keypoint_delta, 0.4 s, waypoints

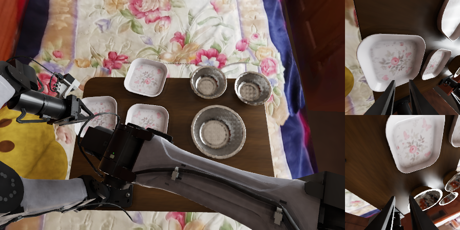R -37 500 46, 15 97 18, 35 -22 91, 30. L -280 548 153, 43 90 1, 90 -43 12, 30. Camera 609, -1 96 28, 100 1 0

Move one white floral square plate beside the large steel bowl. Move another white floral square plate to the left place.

R445563478491492560467476551 L428504512493503496500499502
